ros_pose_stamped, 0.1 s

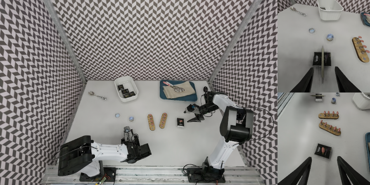R 325 -252 93, -5 69 -72, 99 13 5, 64. L 199 131 60, 80 14 -58, 22 -97 7, 52. Camera -105 64 884, 63 1 -78, 1 -100 -1
right_pose: {position: {x: 0.3249, y: -0.2521, z: 0.0928}, orientation: {x: -0.605, y: -0.702, z: -0.266, w: 0.264}}
right_gripper: {position: 0.0638}
left_pose: {position: {x: 0.1990, y: 0.1312, z: 0.0595}, orientation: {x: -0.882, y: -0.117, z: -0.457, w: 0.019}}
left_gripper: {position: 0.0525}

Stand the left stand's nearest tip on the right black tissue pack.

right_gripper: {position: 0.0645}
left_pose: {position: {x: 0.1959, y: 0.1282, z: 0.0687}, orientation: {x: -0.882, y: -0.118, z: -0.456, w: 0.019}}
left_gripper: {position: 0.0547}
